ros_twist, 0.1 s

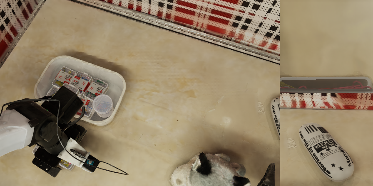R 378 -303 110, 98 -4 -22, -3 -100 5, 90. L 253 236 25, -4 -8 -100, -99 15 3, 84. Camera 169 -13 787, 38 16 -91, 36 -93 -1

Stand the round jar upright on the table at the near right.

right_twist: {linear: {x: 0.000, y: 0.000, z: 0.000}, angular: {x: 0.00, y: 0.00, z: 0.00}}
right_gripper: {position: 0.090}
left_twist: {linear: {x: -0.013, y: 0.002, z: 0.147}, angular: {x: 0.04, y: 0.07, z: 0.00}}
left_gripper: {position: 0.085}
